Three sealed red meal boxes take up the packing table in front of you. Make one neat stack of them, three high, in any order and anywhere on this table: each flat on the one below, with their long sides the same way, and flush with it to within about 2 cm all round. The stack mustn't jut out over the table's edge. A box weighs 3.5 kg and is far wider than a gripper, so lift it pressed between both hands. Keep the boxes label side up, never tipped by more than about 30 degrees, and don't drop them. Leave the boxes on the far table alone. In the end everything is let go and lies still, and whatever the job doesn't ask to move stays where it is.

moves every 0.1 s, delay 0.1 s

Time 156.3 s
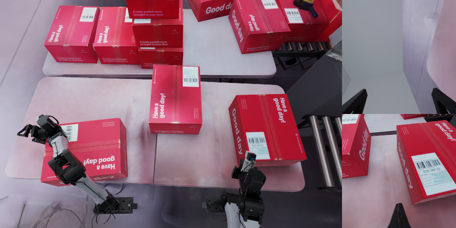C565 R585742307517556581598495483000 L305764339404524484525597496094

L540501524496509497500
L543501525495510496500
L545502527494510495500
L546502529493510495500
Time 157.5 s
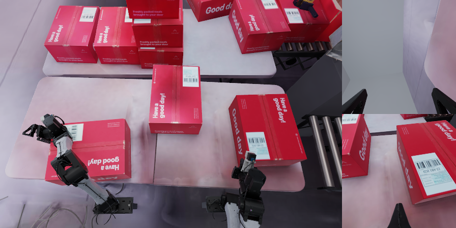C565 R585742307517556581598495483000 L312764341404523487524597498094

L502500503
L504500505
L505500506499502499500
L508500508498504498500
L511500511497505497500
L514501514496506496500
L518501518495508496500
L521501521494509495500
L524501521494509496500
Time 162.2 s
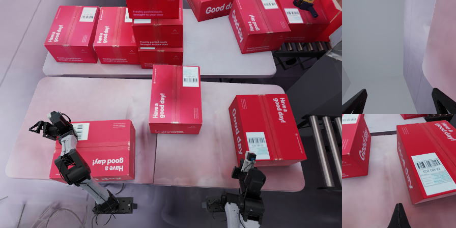C565 R585742307517556581598495483000 L319763345403523491523597497094

L500500500
L502500502
L502500503
L500498507
L497497510
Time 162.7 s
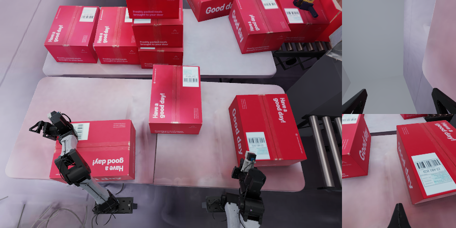C565 R585742307517556581598495483000 L319763345403523491523597498094

L495496514
L495497516
L496499516
L496500516
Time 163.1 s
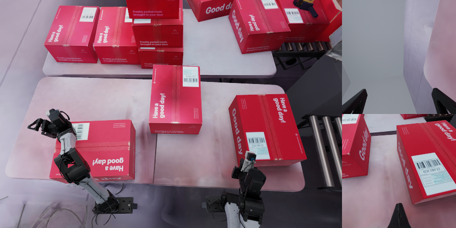C565 R585742307517556581598495483000 L317761349403523491523597499094

L502500515498502498500
L507500514498503498500
L513500514499504499500
L514499514499504499500
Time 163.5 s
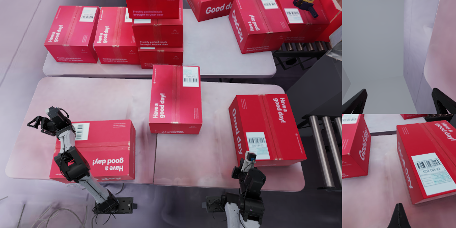C565 R585742307517556581598495483000 L316761352403523492524597497094

L514497514500504500500
L514497512500504499500
L514495511500504500500
L516495512500504500500
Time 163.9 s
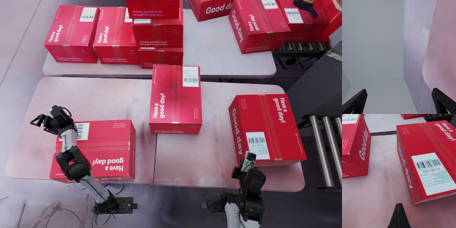C565 R585742307517556581598495483000 L319762354403524494524597496094

L518494513500505500500
L519494514500505500500
L520495515500505499500
L521494515500506499500
L523494516499506499500
L524495518499507499500
L526494518499507499500
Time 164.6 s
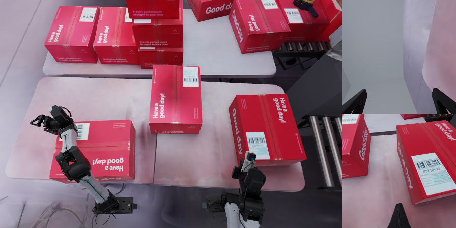C565 R585742307517556581598495483000 L319762354403524493524597497094

L527494519499507499500
L529494520499508499500
L530494521499508499500
L531494522499508499500
L533494523499509499500
L534494524499509499500
L536494525499510499500
L537494525498510499500
L539494526498511499500
L540494528498511498500
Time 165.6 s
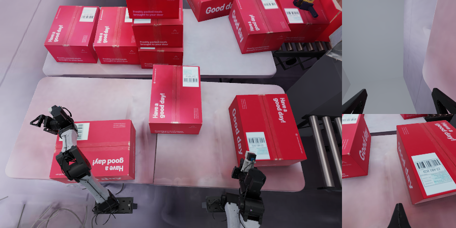C565 R585742307517556581598495483000 L319761354403523493523597498094

L541495528497512498500
L543495529497512498500
L544495530497512498500
L546495531496513498500
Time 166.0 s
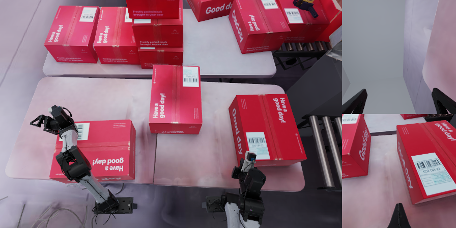C565 R585742307517556581598495483000 L319761354403522493522597499094

L547496531496513497500
L547496531495514497500
L546497531495514497500
L546497530495514497500
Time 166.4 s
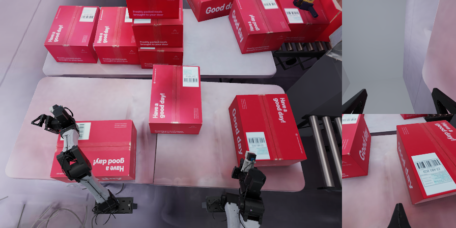C565 R585742307517556581598495483000 L321761355403522493522598500094

L546498530494513497500
L546498529494513497500
L546498529494514496500
L546499530494514496500
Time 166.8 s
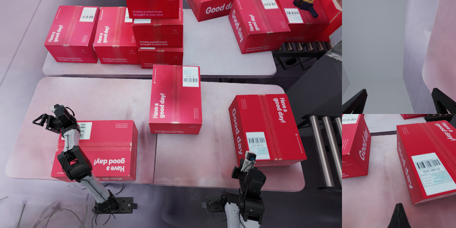C565 R585742307517556581598495483000 L323760355402521494521598501094

L547499529494514496500
L547500529493514496500
L547500529493514496500
L547500529493514496500
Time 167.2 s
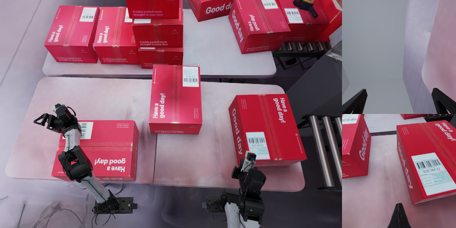C565 R585742307517556581598495483000 L324760356402521495521598501094

L547501529493514496500
L548502530493515496500
L549502530493515496500
L549502531493515496500
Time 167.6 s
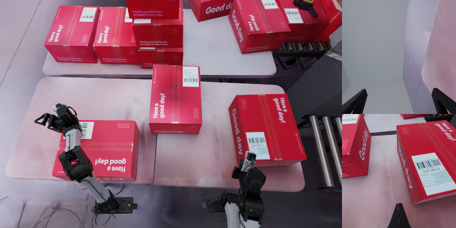C565 R585742307517556581598495483000 L326759356402521495521598502094

L549503531492516496500
L548503531492516496500
L549503531492516496500
L549504531492515496500
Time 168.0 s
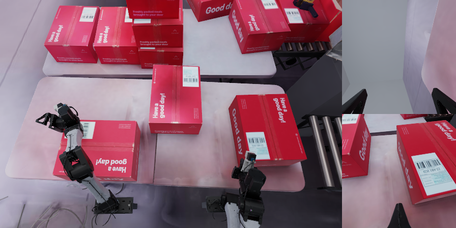C565 R585742307517556581598495483000 L327759357402520496520598502094

L549504531492515496500
L549505531492515496500
L550505531492516496500
L550505531492516495500
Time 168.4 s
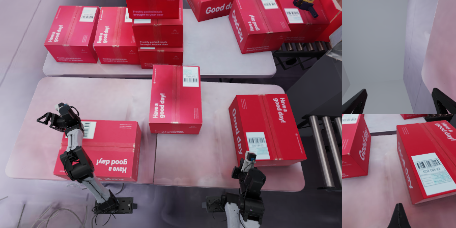C565 R585742307517556581598495483000 L329759357402520497520598501094

L551506531492516495500
L550506530492516495500
L550506530492515496500
L550507529492515496500
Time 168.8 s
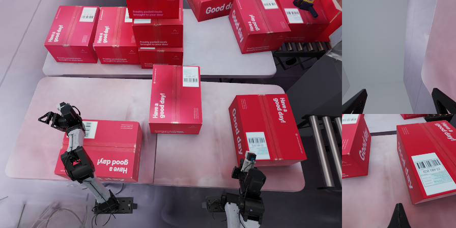C565 R585742307517556581598495483000 L331758358402520499520598501094

L550507529492515496500
L550507529492515496500
L551507529492515495500
L551508529492515495500
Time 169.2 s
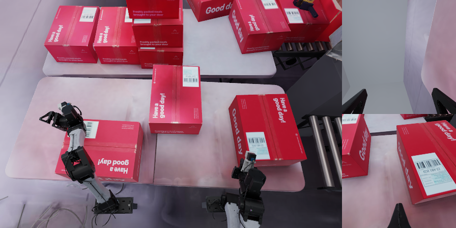C565 R585742307517556581598495483000 L332758359402520500520598501094

L551508528492515495500
L551508528492515496500
L551508527492515496500
L551508527492515496500
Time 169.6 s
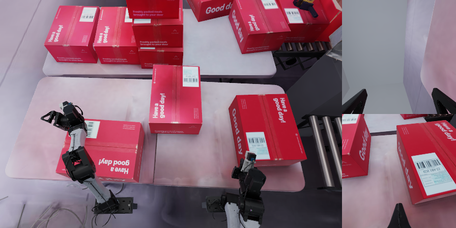C565 R585742307517556581598495483000 L334758360402520501520598501094

L551508527491515496500
L551509527491515496500
L551509526491515496500
L551509526492514496500
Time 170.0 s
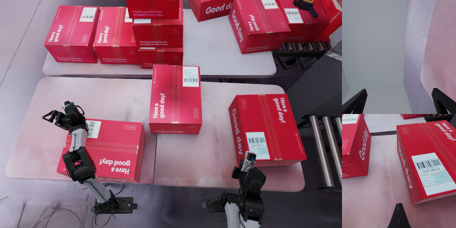C565 R585742307517556581598495483000 L336758361402520503520598501094

L552510525492514496500
L552510525492514496500
L552510525492514496500
L550511524491513496500
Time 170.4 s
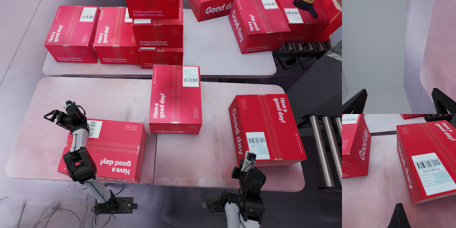C565 R585742307517556581598495483000 L338757361402520505520598500094

L548511523491513496500
L543512520492512496500
L500500500500500500500
L500500500
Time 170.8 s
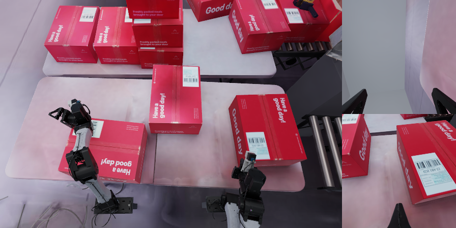C565 R585742307517556581598495483000 L343757365403520509520598498094

hold
L503500503
L494503502499500499500
L485505502498500498500
L481505503497500498500
L478505503496500498500
L484498504496501498500
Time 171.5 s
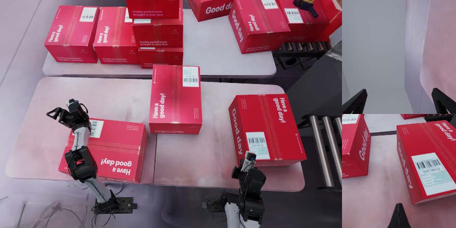C565 R585742307517556581598495483000 L339757364402521507521598497094

L489492507496502498500
L495484507497504498500
L498480507497504498500
L504481509497506498500
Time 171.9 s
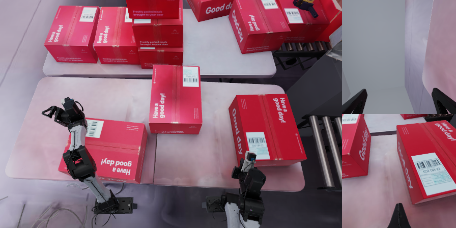C565 R585742307517556581598495483000 L335754365403522505522598496094

L508478511497508498500
L517479517497512499500
L524477523498515499500
L533476529499519500500
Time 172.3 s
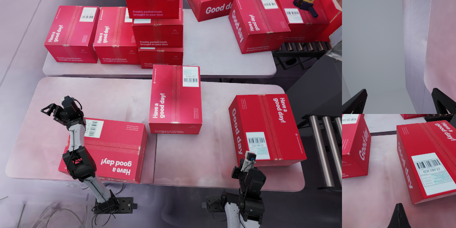C565 R585742307517556581598495483000 L335753368403525508524597492094

L541473534500523500500
L534473526502519501500
L534477523502519501500
L536482523501520501500
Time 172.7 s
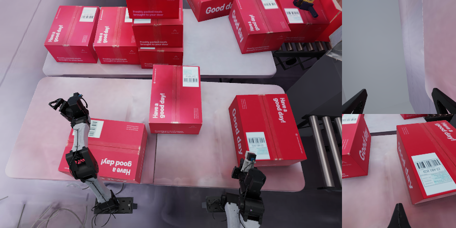C565 R585742307517556581598495483000 L345750376407526524523596486094

L532485521501518501500
L537482523501519501500
L543479526503521502500
L538478521503519502500
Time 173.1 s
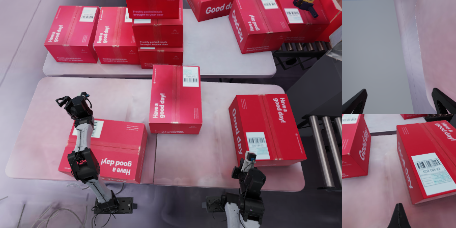C565 R585742307517556581598495483000 L353750380411528536522595479094

L541477521504520503500
L543476521504521503500
L539477517504519503500
L544476518504520503500
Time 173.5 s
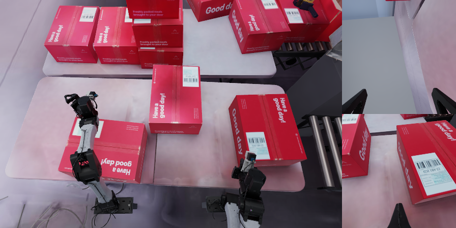C565 R585742307517556581598495483000 L363750385418529550518595475094

L546475518504521504500
L541476515504519503500
L545476515504520504500
L548475514505521504500
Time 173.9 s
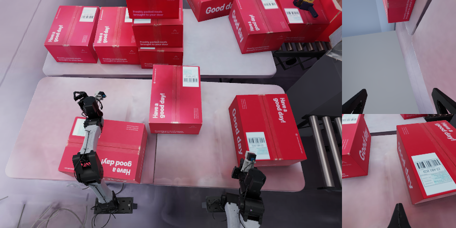C565 R585742307517556581598495483000 L374749389427528562513595472094

L544477511505519503500
L548476512505521503500
L550476511506522503500
L544477508505519503500
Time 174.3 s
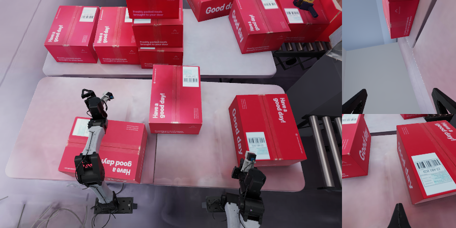C565 R585742307517556581598495483000 L385748392438528573508595470094

L548479508506521502500
L551479508506522501500
L545481505506519501500
L549481505506520500500
